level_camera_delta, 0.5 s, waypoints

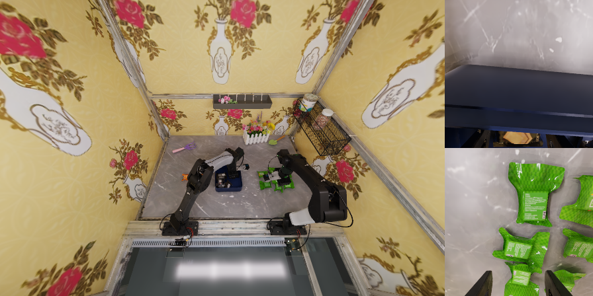R 347 786 374, 1 100 0, -9 0 100, 48. L 66 859 466, 10 100 0, 12 -1 -99, 56. Camera 882, -1 77 64, 100 1 0

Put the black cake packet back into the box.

R500499500502500500501 L499423499513499488500
